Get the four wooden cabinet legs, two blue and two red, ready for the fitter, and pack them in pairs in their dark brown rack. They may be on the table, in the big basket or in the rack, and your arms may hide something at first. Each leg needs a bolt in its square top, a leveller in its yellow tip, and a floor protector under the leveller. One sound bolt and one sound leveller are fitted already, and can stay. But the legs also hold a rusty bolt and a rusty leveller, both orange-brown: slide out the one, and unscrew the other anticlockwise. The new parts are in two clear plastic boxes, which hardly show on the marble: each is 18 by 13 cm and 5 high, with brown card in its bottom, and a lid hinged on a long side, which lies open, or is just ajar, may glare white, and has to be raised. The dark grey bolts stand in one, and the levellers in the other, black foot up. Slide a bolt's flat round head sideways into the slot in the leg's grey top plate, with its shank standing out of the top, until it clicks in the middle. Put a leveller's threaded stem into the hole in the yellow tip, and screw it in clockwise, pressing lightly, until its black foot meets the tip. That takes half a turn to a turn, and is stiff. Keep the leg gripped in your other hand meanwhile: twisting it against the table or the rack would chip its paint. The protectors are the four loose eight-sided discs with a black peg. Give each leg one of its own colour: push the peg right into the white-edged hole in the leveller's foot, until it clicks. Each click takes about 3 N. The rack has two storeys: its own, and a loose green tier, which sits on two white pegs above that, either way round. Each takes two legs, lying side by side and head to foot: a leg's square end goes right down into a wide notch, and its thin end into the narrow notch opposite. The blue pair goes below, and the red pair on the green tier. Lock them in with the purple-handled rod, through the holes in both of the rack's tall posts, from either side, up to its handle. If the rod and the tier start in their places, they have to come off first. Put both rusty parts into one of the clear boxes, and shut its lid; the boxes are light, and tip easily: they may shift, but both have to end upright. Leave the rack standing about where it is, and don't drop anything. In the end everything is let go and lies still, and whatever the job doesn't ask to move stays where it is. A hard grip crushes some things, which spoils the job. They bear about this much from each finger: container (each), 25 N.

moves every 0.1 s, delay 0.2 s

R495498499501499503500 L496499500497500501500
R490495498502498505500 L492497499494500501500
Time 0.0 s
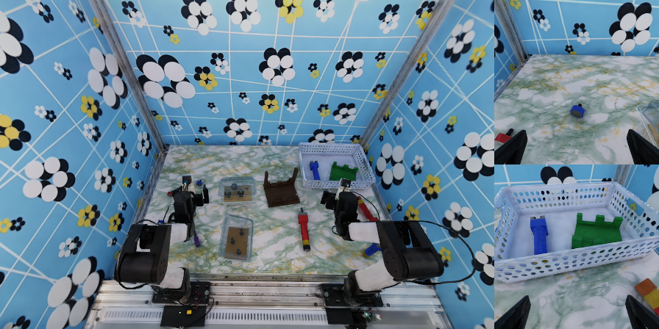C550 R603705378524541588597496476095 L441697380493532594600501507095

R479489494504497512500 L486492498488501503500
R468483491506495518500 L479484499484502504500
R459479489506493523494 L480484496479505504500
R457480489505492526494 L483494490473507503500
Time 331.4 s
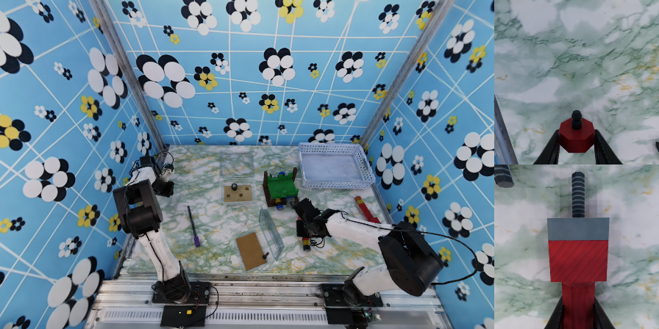C550 R564722339502596526600499497026 L409718382506597524598499480029

R496454509504506508490 L539474488502507499490
R494454509503508510490 L539475488502503495490
R493452510502509512490 L540479485502499492490
R490448512502510513490 L543480483501496489490
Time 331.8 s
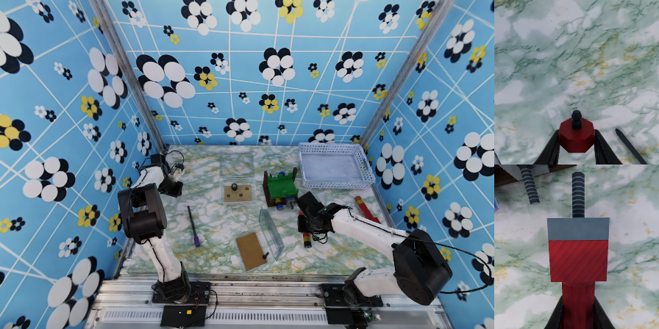C550 R562712341497596527600505494026 L421712380509597524596499471029

R486448516503510515490 L545478484501494487490
R483450517503510516490 L546476486501493485490
R483452518502510517490 L546476486501492484490
R487463513502508513490 L534483487500493487490
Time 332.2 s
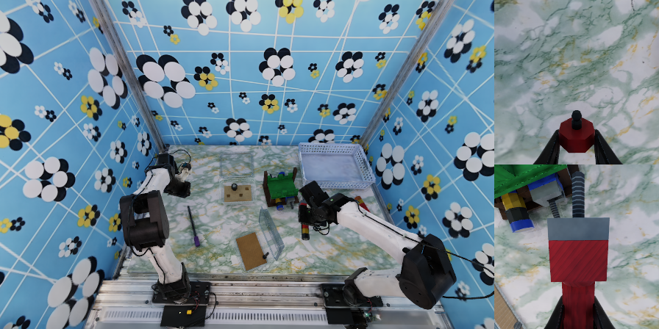C550 R559700345487595528598517486026 L434707376517595526596490474029

R484467517501508513490 L535483487499493487490
R481470519500508514490 L537483487498494487490
R477466525501508516490 L544480485498494485490
R481469522503507514490 L536482487498496488490
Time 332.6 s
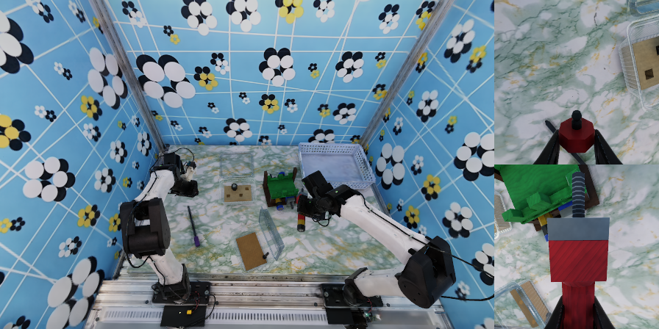C550 R554692349479593529594528479026 L444702374526593527596479479029

R478469524503506515490 L534481486497496488490
R475470527503506517490 L536482486496496487490
R470467534503507519490 L542479484496496486490
R475470529504505516490 L535480487497497488490
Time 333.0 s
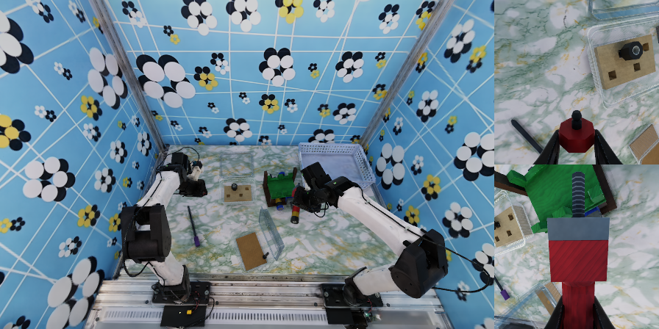C550 R549688355470591529589538474026 L455698371535590525593468483029

R473469531505505516490 L534479487496497488490
R471470533504504517490 L535480487495497487490
R466469539504505519490 L541477486494497486490
R472471533505504517490 L534477489497498488490
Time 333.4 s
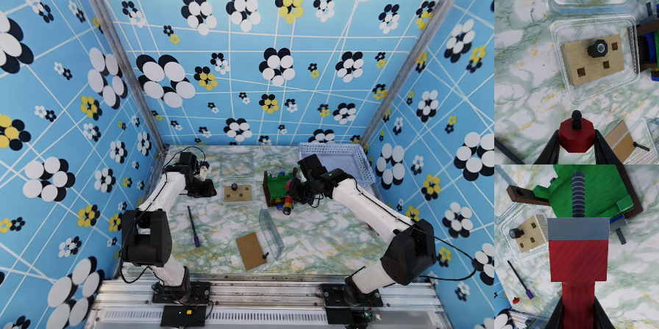C550 R542684362461587529582547469026 L466694367544587521590458487029

R472472532505503517490 L534473490496498488490
R472472533505502517490 L536471491495497488490
R467470539505502518490 L542469490494498486490
R473473533506502515490 L534475490495498488490
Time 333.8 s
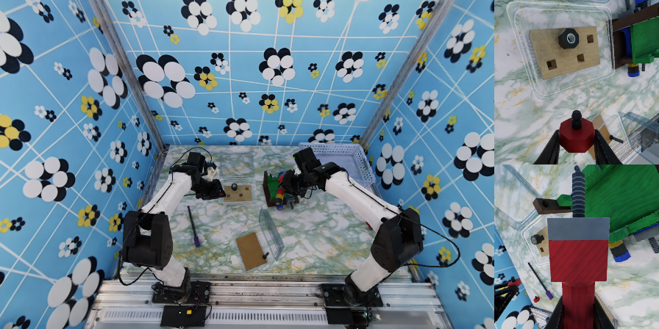C550 R534683370451583528575556465026 L476690364552584517585449491029

R478473526506502513490 L533476489493498488490
R482473521506501512490 L535475488491498488490
R482472522506501512490 L541471488490498487490
R485474520506501510490 L532477490493499489490
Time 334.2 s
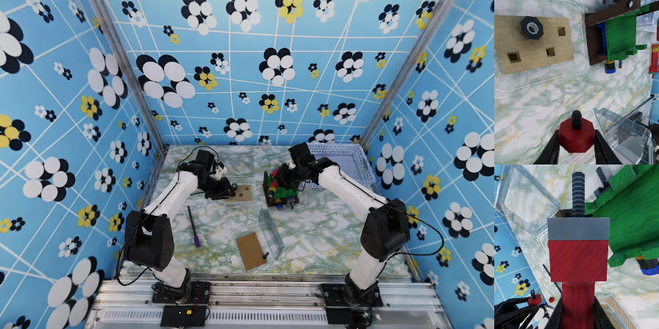C550 R529683376445579528570562463026 L487685361560579512580440495029

R489475515506501508490 L531481490492500491490
R493476512506501507490 L533482490492502493490
R494475511507501506490 L539479490492504493490
R494475511507501506490 L531484491494504494490
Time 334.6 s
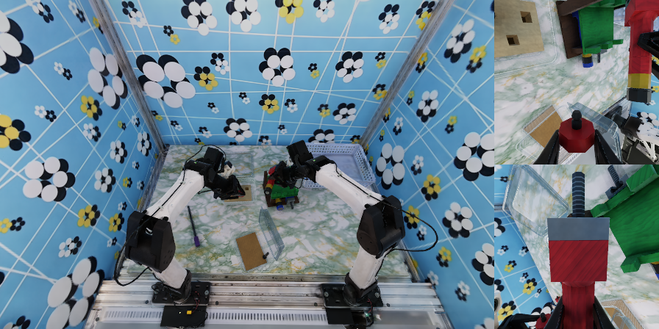C550 R526682378442577528567564463026 L497679358566575506575434499029

R494476511507500506490 L526487491495505496490
R495478510506500505490 L522489491496505498490
R497483507505500504490 L523488493497506498490
R499491503503500502490 L522489492498506498490
